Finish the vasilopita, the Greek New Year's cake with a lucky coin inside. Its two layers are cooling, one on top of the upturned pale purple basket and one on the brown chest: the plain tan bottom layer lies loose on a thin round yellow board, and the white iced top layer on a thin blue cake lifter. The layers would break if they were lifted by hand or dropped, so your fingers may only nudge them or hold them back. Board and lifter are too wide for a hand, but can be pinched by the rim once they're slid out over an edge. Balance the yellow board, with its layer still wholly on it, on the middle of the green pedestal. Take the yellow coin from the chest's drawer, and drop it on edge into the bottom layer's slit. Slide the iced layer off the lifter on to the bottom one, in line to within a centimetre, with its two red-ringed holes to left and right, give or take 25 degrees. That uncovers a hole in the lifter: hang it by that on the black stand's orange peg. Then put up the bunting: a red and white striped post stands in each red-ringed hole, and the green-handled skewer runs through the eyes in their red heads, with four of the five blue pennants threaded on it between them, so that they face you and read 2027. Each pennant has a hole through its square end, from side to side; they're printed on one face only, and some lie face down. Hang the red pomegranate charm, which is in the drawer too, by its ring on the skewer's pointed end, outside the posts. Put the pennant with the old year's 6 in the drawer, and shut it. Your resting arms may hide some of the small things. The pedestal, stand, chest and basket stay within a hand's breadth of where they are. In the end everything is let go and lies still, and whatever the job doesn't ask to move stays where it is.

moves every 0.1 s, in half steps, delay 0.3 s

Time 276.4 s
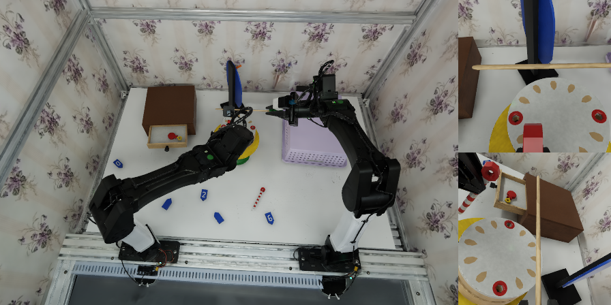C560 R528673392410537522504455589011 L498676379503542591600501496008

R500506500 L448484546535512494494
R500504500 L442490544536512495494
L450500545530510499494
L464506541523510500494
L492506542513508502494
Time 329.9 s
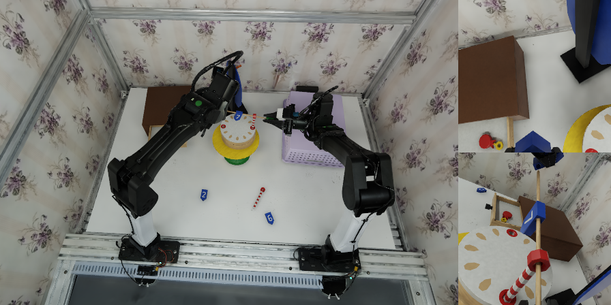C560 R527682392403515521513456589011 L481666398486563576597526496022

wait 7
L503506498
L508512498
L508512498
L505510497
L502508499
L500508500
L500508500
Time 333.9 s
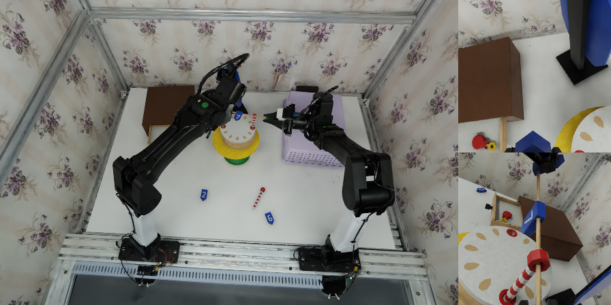C560 R527682392403515521513456589011 L485667397486562577596526497022

hold
L508504498
L517506497499498503500
L527510498
L535514496
L535514496
L532514495502496503500
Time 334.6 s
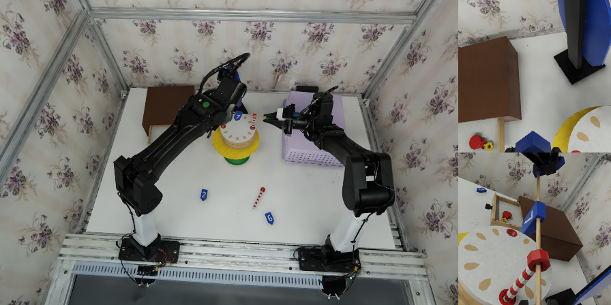C560 R527682392403515521513456589011 L486668397487563576597525496022

L530514496500494504500
L530514496500494504500
L531514498500496504500
L531514498
L516510500
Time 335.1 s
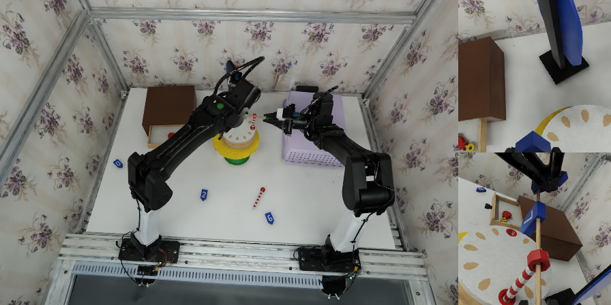C560 R527682392403515522513456589011 L496670397488563576597525495022

L504506500503496505500
L492504498501496506500
L490502499503496505500
L488502500503496505500
L488502500501496506500
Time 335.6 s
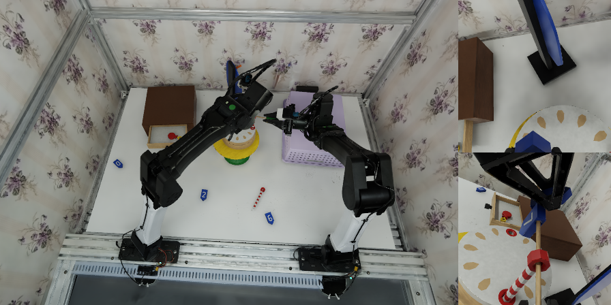C560 R527682392403515522513456589011 L502672397488564576597525494022

L488502500
L492502498
L495504499
L495504499
L496504498
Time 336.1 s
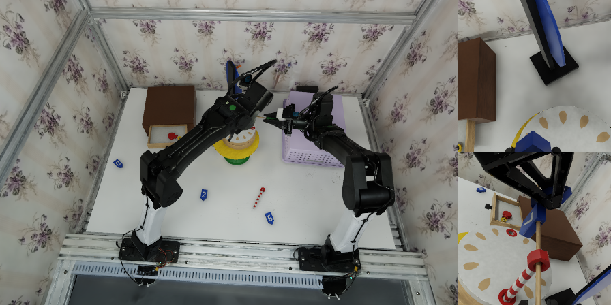C560 R527682392403515521513456589011 L502672397487563577596526496022

L497504499
L497504499
L497504499
L497504499
L497504499
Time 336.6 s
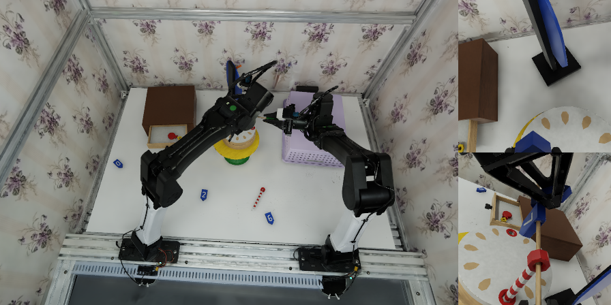C560 R527682392403515521513456589011 L502672397486562577596527496022

L497504499
L497504499
L497502499
L495506496497500502519
L493506495497500502519
L493494483497500502513
L498482469495500503500
L495470459492500502500
L490458455494498501500
R502500503 L473444458495492496500
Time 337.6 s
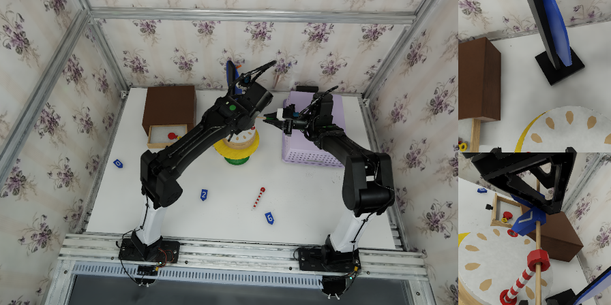C560 R527682392403514520512456589011 L500672397484562576596528498040

R502502503 L454432464498484488500
R502500503 L417426467500474479500
R502500503 L386430466500466472500
L359448463500460468500
L353454460502460464500
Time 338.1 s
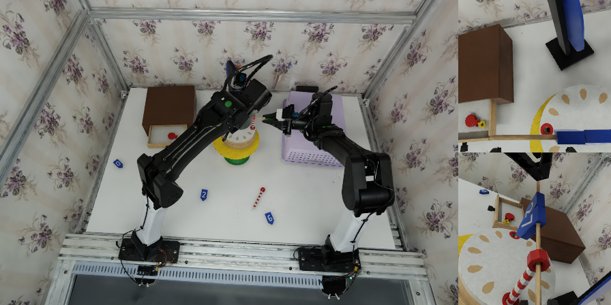C560 R526682391403514520512456589011 L495665390480566572596529500040

L358478461502462464500
L368500467503464466500
L379528475504468467500
L388540481507470468500
L395550489510472469500
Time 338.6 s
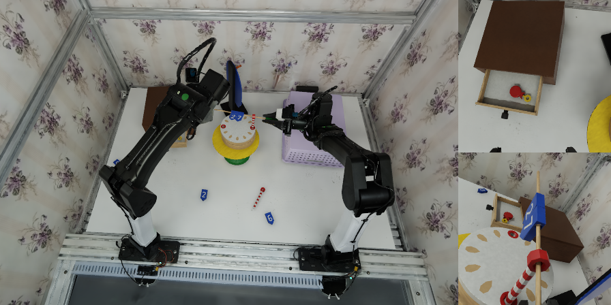C560 R526682392403515521512456589011 L462661383468572561595519526040

L400552495514474469500
L405562499516476472500
L408568504517480477500
L412574511519482480500
L413578517520484482500
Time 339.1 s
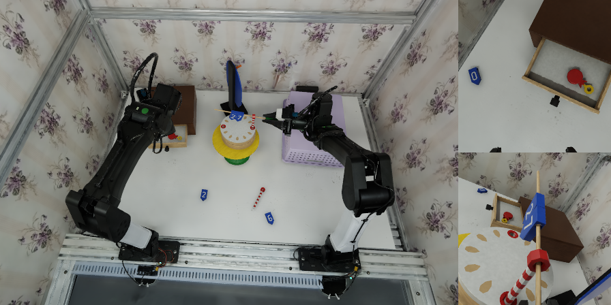C560 R526682392403515521513456589011 L432676374462580546585512551040

L416582523522486485500
L416582527524486486500
L421588527522488490500
L425592527521488493500
L448580525515494494500
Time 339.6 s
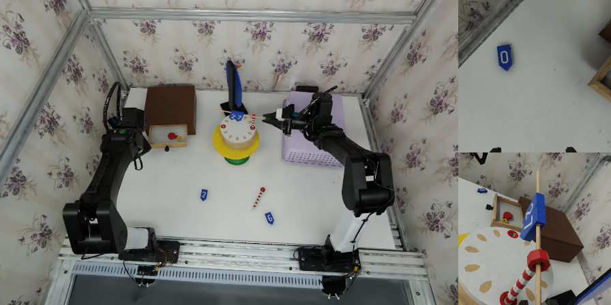C560 R526682392403515521513456589011 L408701366460586533573508568040

L465566523511498496500
L485524530512502498500
L493500532513504499500
L498486533514506501500
L499486531514506501500
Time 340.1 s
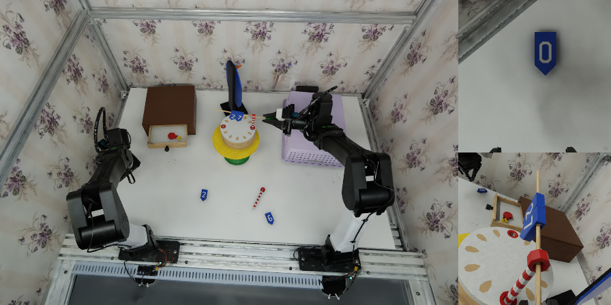C560 R526682392403515521513456589011 L395722361462589525564506577040

L501486530512504500500
L502488527512504500500
L502486527512504500500
L502486527512504500500
L502488524509504499500
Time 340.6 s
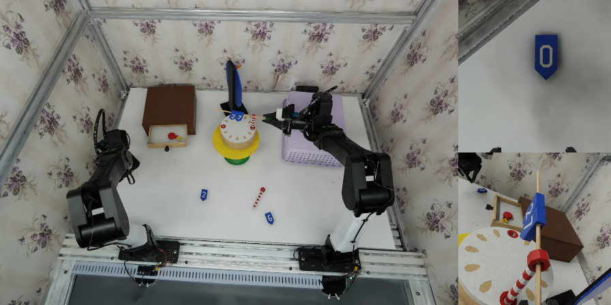C560 R526682392403515521513456589011 L395723362462589526564505577040

L502490520507504500500
L501490513505502501500
L499492510
L500494507
L499494505
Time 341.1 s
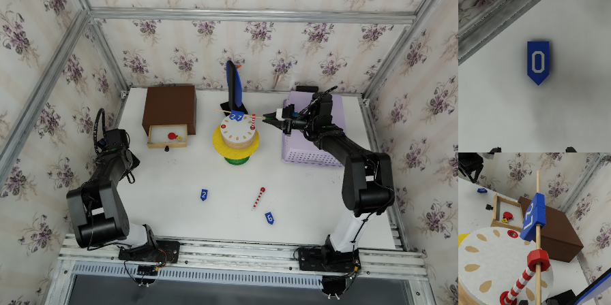C560 R527682392403515521513456589011 L395723364462588530565502576040

L499496503
hold
hold
hold
L482510524503502501500
